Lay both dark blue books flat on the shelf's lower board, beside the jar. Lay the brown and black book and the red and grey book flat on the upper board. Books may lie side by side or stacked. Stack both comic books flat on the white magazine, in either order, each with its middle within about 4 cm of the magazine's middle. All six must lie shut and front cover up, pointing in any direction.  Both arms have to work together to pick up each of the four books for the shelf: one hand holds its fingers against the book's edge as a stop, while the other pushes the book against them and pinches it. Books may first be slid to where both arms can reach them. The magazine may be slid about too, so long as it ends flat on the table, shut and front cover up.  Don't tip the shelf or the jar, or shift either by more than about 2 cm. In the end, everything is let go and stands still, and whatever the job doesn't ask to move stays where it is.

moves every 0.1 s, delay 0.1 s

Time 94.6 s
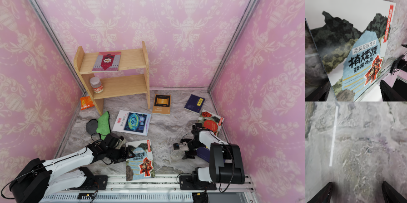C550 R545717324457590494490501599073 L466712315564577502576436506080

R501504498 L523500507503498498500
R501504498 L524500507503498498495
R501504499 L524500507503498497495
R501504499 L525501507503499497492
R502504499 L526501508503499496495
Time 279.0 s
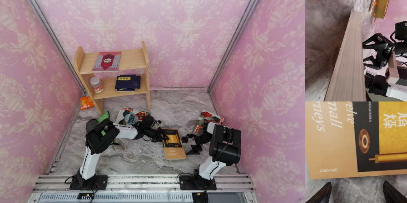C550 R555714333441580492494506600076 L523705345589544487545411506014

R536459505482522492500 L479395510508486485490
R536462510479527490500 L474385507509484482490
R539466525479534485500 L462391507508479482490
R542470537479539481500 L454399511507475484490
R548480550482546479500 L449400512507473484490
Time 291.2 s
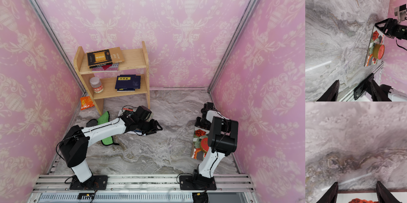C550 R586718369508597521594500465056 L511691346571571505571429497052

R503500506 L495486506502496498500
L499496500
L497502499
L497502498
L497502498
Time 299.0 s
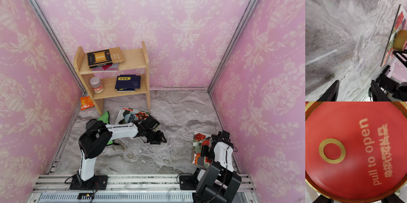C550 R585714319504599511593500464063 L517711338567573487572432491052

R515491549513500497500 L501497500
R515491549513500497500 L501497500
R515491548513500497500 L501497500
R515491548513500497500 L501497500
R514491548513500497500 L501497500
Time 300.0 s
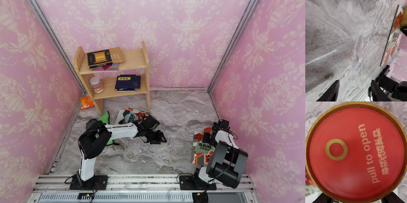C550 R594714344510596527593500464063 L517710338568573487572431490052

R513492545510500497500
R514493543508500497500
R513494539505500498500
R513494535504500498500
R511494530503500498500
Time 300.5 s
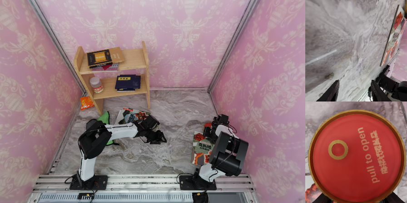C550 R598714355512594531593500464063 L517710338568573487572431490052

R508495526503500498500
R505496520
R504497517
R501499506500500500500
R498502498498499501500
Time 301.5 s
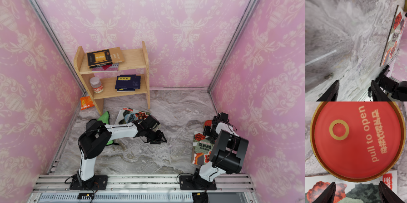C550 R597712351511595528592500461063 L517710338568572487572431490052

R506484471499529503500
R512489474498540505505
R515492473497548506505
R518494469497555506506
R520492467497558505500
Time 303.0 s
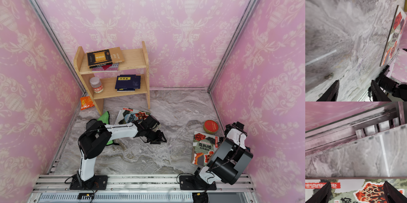C550 R610710321518598494469500405078 L517710338568572487572431490052

R503512496498502499500
R503507496497502499500
R503500500499500499500
R503496503500499499500
R502496503
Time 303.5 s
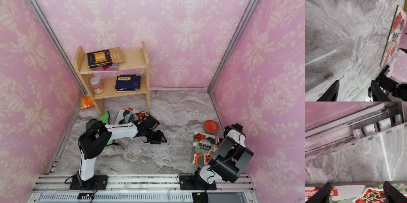C550 R610712321518598493468499405078 L517710338568572487572431490052

R503496502
R503496502
R503496502
R503496502
R503496502
R503496502
R503496502
R503496502
R503496502
R503496502
R503497501
R502499500
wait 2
R499505501499497500500
R497509503499495500500
R498515504499495500500
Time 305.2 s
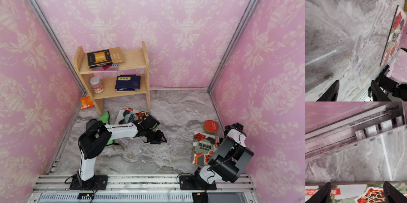C550 R610712322519598494469500405078 L517710338568572487572431490052

R498519504500496500500
R495524499499498501500
R493526497498499502500
R493521495498500502500
R492517495498502502500
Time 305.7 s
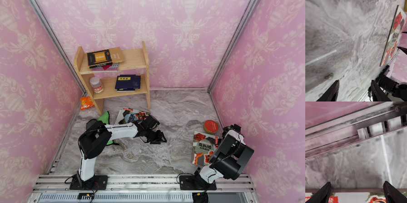C550 R610718322518598493470499404078 L517710338568572487572431490052

R487511493497502503500
R480510489496502504500
R474510490496502505500
R468510491496501506500
R465510492496501507500
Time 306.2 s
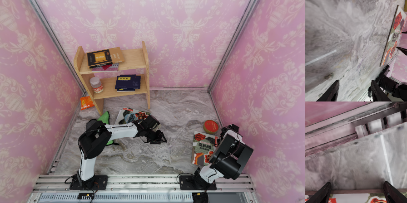C550 R608718322520598493469499405078 L517710338568572487572431490052

R464510491496501508500
R462510491496501508500
R459510491496501508500
R457510492496501508500
R456509492496501509500
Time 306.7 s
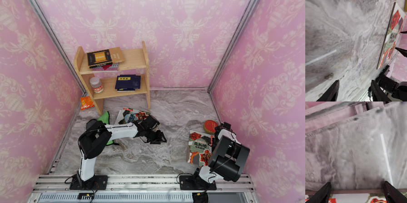C550 R600718325521598493470500405078 L517710338568572487572431490052

R456509492496501509500
R457509492497501508500
R458509492497501508500
R459509492497501507500
R461508493497501506500
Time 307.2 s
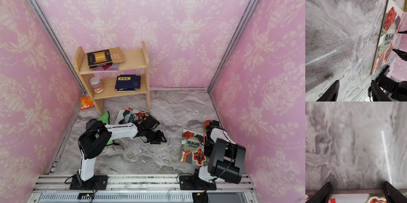C550 R589718328520598494473500404078 L517710338568572487572431490052

R462507495497501506500
R463506498497501506500
R465505501497502506500
R464505502498502506500
R464505502498502506500
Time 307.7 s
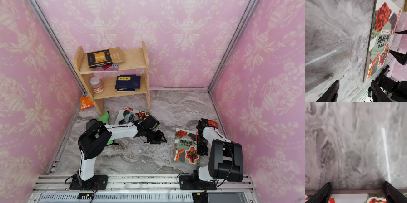C550 R577718331518598496476500403078 L517710338568572487572431490052

R463505500498501506500
R463505499498501506500
R466505499498501505500
R468505499497501504500
R474505498497501504500
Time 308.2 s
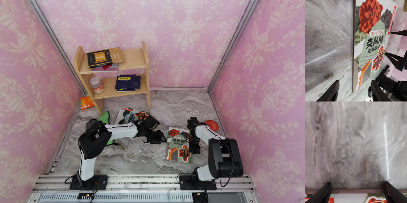C550 R565718334516599497480500402078 L517710338568572487572431490052

R477505498497501504500
R483505496498501503500
R486505496497500503500
R494503492497499502500
R500502490497498501500
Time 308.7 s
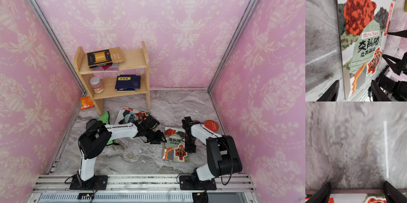C550 R561718334515599497481500402078 L517710338568572487572431490052

R502500488497496506500
R503499488498495510500
R506498488500496516500
R506498490502497520500
R504500490501499514500
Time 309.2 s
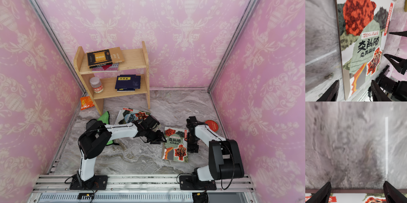C550 R564716334504600500481501402078 L517710338568572487572431490052

R501502491500500507500
R496503492498498502500
R497503493497499501500
R497503493497499501500
R497503493497499501500
R497503493497499501500
R497503494497499501500
R497503494497499501500
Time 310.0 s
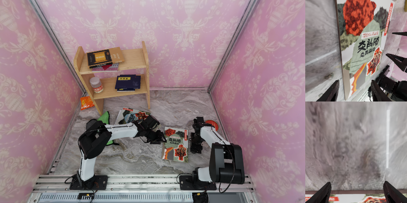C550 R566715333500600501479501402078 L517710338568572487572431490052

R497503495
R497503496
R497503496
R498503496
R498503496
R498503496
R498503497
R498503496
R498502497
R498502497
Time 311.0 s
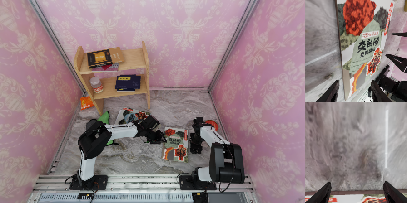C550 R565716333500600500480500402078 L517710338568572487572431490052

R498502497
R498502497
R498502497
R498502497
R498502497
R498502497
R499502498
R500501498
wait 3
R496503500501497507500 L498501503500504499500
R491505502502495514500 L495503505499508499500
R493503509506494520500 L494507509499510499500
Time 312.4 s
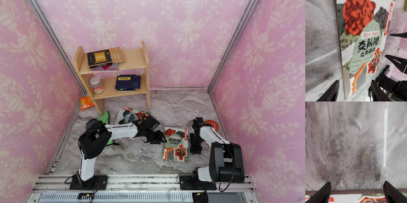C550 R564717331494600498483497402078 L516711338568572486572431489052

R497499518510496523500 L495510513499510499500
R500497519510497522500 L497513511500507499500
R501497518510498520500 L499515508500505499500
R501498515508498516500 L498515502499503501500
R502499512506499513500 L495521500499501504500
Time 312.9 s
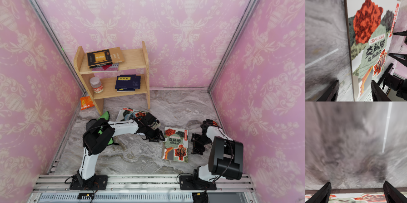C550 R564718333469595504482498402078 L515714343567571482570430484052

R502500509504500509500 L496521497498500505500
R503500505502500506500 L497521495498499507500
R504500504501501503500 L501521495498499506500
R504499504 L505520496499499506500
R504499504 L509520495499499505500
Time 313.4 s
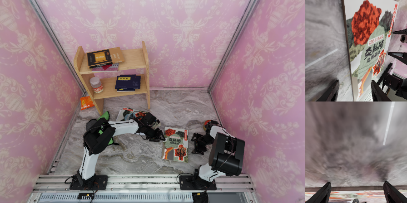C550 R564718334461592505483498402078 L516714343568571482569430485052

R504499504 L511519493499500505500
R504499504 L511520492498499505500
R504499504 L512520491497499506500
R504499504 L512520490497500506500
R504500504 L511521489496500507500
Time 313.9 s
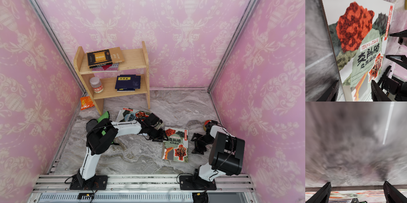C550 R564718334460592505482497402078 L522714343569571483569429483052

R503500504 L509522488496500507500
R502500503 L507522486495500508500
R501501503 L506522486495501507500
R501502503 L504522486496501507500
R500505500 L502520487496501506500
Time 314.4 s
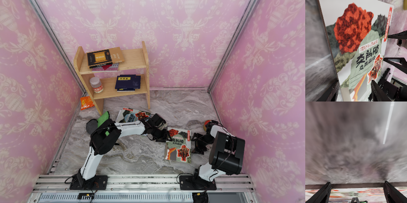C550 R565718334460592505482498402078 L526714342568571483569430484052

R498508497 L503519488497502505500
R498509497 L504517488497502504500
R498510497500500500500 L506515488497502503500
R498510497 L507512489498502502500
R498511496 L508510490498502501500
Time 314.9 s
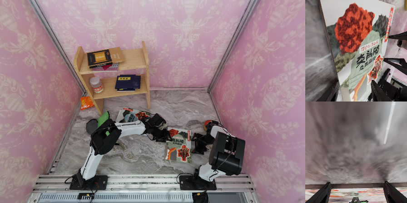C550 R565718334460591506481498402078 L526714342568572483570430485052

R498511496 L508510490499503501500
R498511496 L508510490499503501500
R498511496 L508510490499503501500
R498511496 L508510490499503501500
R498511496 L508510490499503501500
R498511496 L508510490499503501500
R498511495 L508510490499503501500
R498511495 L508510490499503501500
R498511495 L507510490
R498511496 L507510490
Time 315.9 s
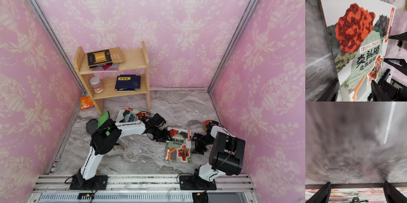C550 R565718335459591506481498402078 L527714342567572483571431485052

R498511496 L507510490
R498511496 L507510490
R498511496 L507510490
R498511495 L514498487500505496500
R498511495 L522486484502508492500
R498511496 L529483482502509489500
R498511496 L536480480503510487500
R497511495 L540474480503510484500
R497510495 L544468479504512482500
R496510495 L547458480507513479500
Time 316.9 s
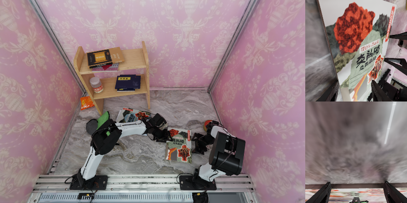C550 R565718335460591507481499402078 L527714342566573483571431485052

R496510495 L549448481510514476500
R495511495 L550445481514514475500
R495511495 L550441482518514474500
R495511495 L552435482524514473500
R494511495 L554430482528514471500
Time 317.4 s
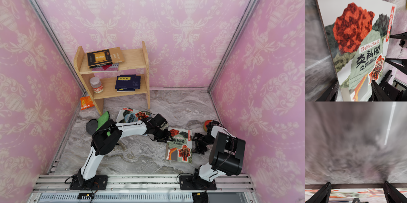C550 R566718335462592507481499402078 L528714342565575487572434481053

R493511495 L554424482534514468500
R492511495 L556419482538514466500
R492511495 L555415479543515464500
R492511495 L554411476545517463500
R492511495 L552414472543519463500
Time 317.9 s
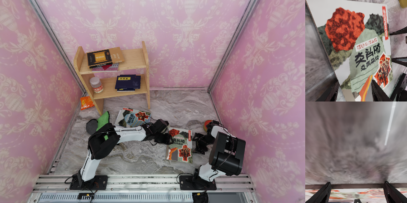C550 R566718335462592507481499402078 L528714340565575508571444457053

R492511494 L549416467539520464500
R492511494 L547420466530519467500
R492511495 L545424465522519470500
R491511495 L549424470513512471500
R491511495 L553423474507506472500
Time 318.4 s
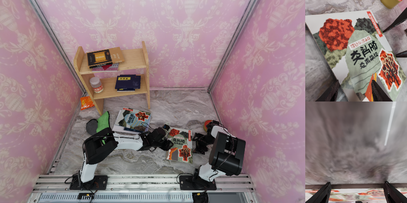C550 R566718335462592507481499402078 L528714339568569525567456440053

R491511495 L554425476505497471500
R491511495 L555425478504490470500
R491511494 L557427476503487468500
R491510494498499503500 L557430475502485468500
R491510494499499503500 L560434472502488467500
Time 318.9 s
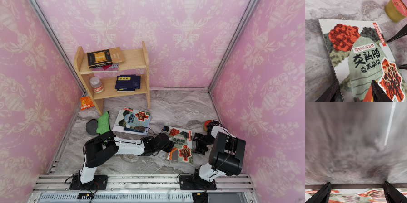C550 R567718335462592506481499402078 L529711339559565547580460456053

R491511495 L562438469501492467500
R491511495 L560441466499502466500
R491511495499500503500 L559440463497511465500
R490510495498500503500 L558436461495520462500
R490511495498500503500 L557433458494526459500
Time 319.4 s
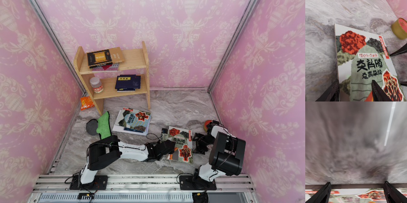C550 R567718335462592506481499402078 L529710340551560561586459468053

R490511495498500503500 L551432460491529456500
R491511495499500503500 L546429462488531454500
R491511495499500503500 L539428466486529453500
R490511495499500503500 L533427472486525454500
R490510495498500503500 L529436475484521457500
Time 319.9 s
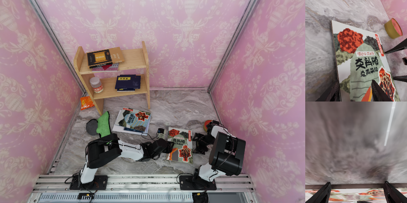C550 R567718335462592506481499402078 L528713339568554549572438468053

R490510494498500503500 L525446479483518461500
R490511494498500503500 L527444483480517463500
R490511495499500503500 L530442486477518465500
R491511495499500503500 L527448489473520469500
R490510495499500503500 L524455491471521472500
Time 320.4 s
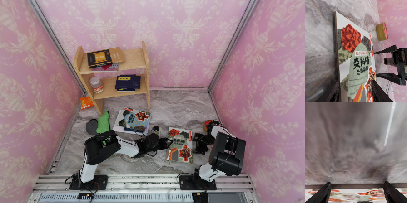C550 R567718335462592506481499402078 L528711340581548532554417487053

R490511495498500503500 L523457494476521475500
R490511494498500503500 L516466501483519481500
R490511495499500503500 L509477502492516488495
R491510495499499503500 L504484504499514492495
R491511495499499503500 L500490504501511497479
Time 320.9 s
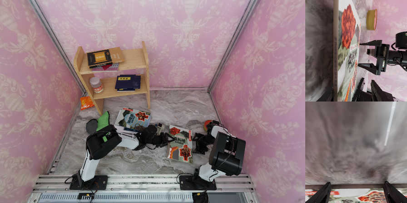C550 R567718335462592507481499402078 L532706339592539505539408500049

R491511494498499503500 L498495504501510501481
R491511495 L497494507502508502460
R491511495 L497493508502506503469
R491511495 L498490509503503501487
R491511494 L496497508499499502494
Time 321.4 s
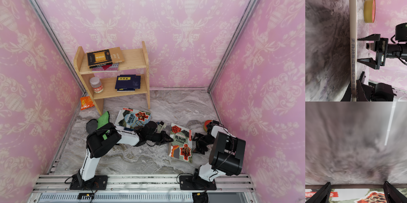C550 R567718335462592507481499402078 L533705340592539496539408493006

R491511494 L496497508498498502494
R491511494 L496497508498498502494
R491511494 L496497507498498502494
R491511494 L496497507498497501494
R491511494 L496497507498497501494
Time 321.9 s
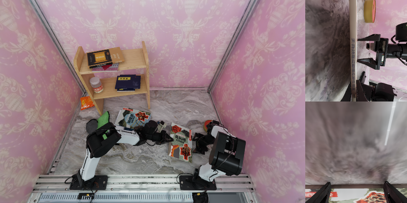C550 R567718335462592507481499402078 L533704340592539496539408493006

R491511494 L496498507498497501494
R491511494 L496498507499497501494
R491511494 L496498507499497501494
R491511494 L496497507499497501494
R491511494 L496498507499497501494
R491511494 L496498507498497501494
R491511494 L496498507498497501494
R491511494 L496498507499497501494
R497499489497497501500 L492486510498494501494
R503486484495496500500 L488475512497490501494
R509469481494496501500 L485448518500486496494
R514453481494497501500 L482422523503483490494
R515443488498498499500 L475413530508477483494
R511441489499498499500 L469409535512472477494
R506452491499498499500 L451425539512464475494
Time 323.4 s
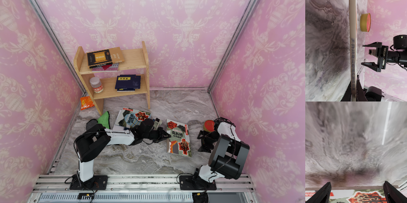C550 R573702334463593505482498402078 L525691344592538514538407502006

R505463494500499499500 L439437542511458474494
R502479495500499499500 L421450544510451475494
R501489497501500499500 L410454546510446475494
R500493497 L404464547508443481494
R500494498 L403473547506442486494
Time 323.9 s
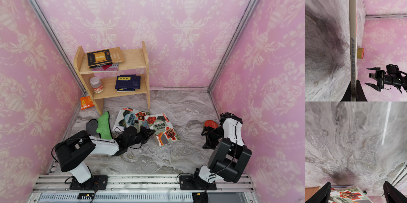C550 R575695334463593505482498402078 L496693353574531560526405517006

R500494499 L410471550504443490494
R500494499 L415469552504444492494
R500494499 L425472550503449494494
R500494499 L433478546502454496494
R500494499 L450486535504466496494
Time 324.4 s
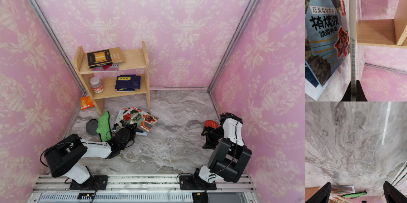C550 R575695334463593505482498402078 L467693369525534591512406532006

R500495499 L462496524505476495494
R500497499 L476507513504486497494
L485508508505491496494
L490503506506494496494
L491500507506495495494
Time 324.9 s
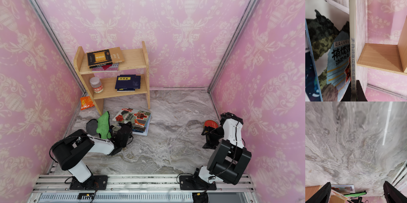C550 R575693333464593507482500402078 L459701373509537593509407536006

L496502507503498497494
L500508506500500498494
L500505505497502502523
L498501504494503505523
L499501501493505510530
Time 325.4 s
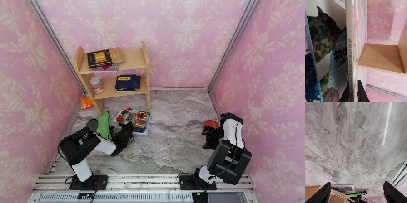C550 R575693333464593507482500402078 L460705374510538592511408537028

L500496502495506513513
L503495500496508517510
L505499497495510520500
L498502493495508519500
L490504489496505518500
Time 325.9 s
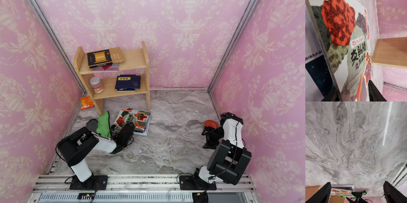C550 R575693333464593507482500402078 L460709372510549587532416544043

L486502482497501511500
L484501477499497505500
L480498469499496503500
L477502463498496503500
L480496469498497503500
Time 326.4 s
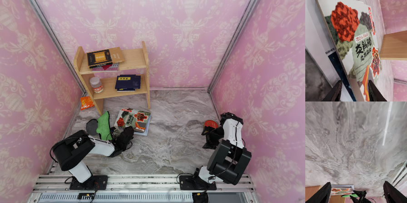C550 R575693333464593507482500402078 L458712362509553584540421546043

L484488477499497503500
L490483491502497501500
L493486498503497500500
R497503500499500501500 L494492503502497500500
R495505500499500503500 L496494505502498500500
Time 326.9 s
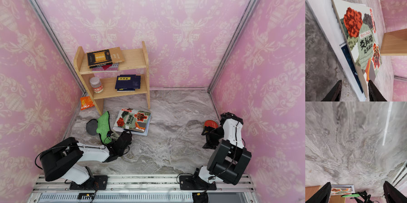C550 R575693333464593507482500402078 L457709357509554584541421546043

R495505500 L496494505502498500500
R496505501 L496494505
R497504502 L497494505
R497503502 L497494504
R497503502 L497494504
R497503502 L497494504
R497503502 L497494504
R497503502 L497494504
R498503502 L497494504
R498503502 L497494504
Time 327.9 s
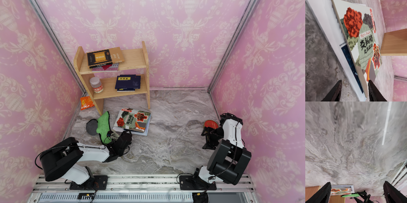C550 R575694333463593506482499402078 L456709357509554584541421546043

R499502501 L498494504
R499501501 L499494503
L500494502
L501494502
L501495502
L501495502
L501495502
L501495502
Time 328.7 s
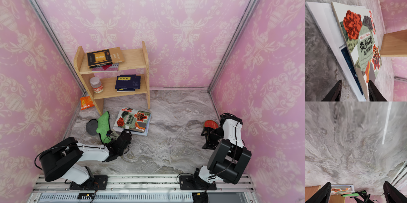C550 R574694333463593506482499402078 L456708358509553584541421546043

L500495502
L500496502
L500496501
L500496501
L500497501
L501497501
L500497501
L500497501
L501497501
L501497501
L501497501
L501497501
L500497501
L500498501
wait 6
L498494496500498501500
L496490492499497502500
L494483487498497503500
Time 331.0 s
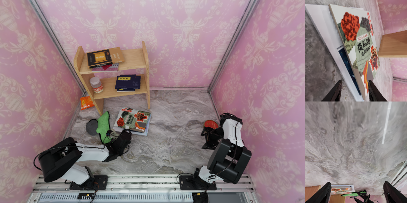C550 R574695333462592506482499402078 L455705358507552585540420545043

L492481481496498504500
L493479479496499504500
L494478478496500504500
L497483482497500503500
L499487486497501502500
